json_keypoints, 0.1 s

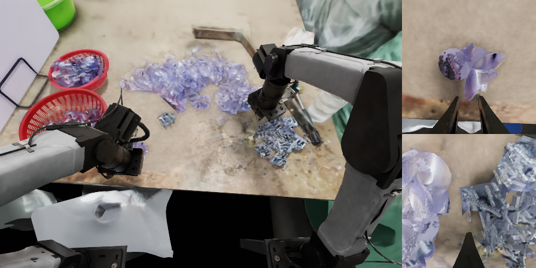R 392 -219 25, 1 -6 -100, -88 -48 2, 0. L 241 184 17, 17 0 -99, -6 -100 -1, 32. Camera 58 4 558, 46 -4 -89, -4 -100 3
{"right": {"points": [390.5, -211.9, 145.2, 401.0, -214.6, 25.2, 383.4, -224.1, 25.6]}, "left": {"points": [221.5, 183.8, 135.3, 239.8, 158.3, 16.6, 243.0, 209.8, 17.2]}}

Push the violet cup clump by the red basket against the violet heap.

{"right": {"points": [420.4, -224.2, 139.2, 431.7, -226.8, 19.4, 414.2, -236.4, 19.6]}, "left": {"points": [251.8, 180.8, 138.1, 271.0, 153.9, 19.8, 274.9, 205.3, 20.0]}}
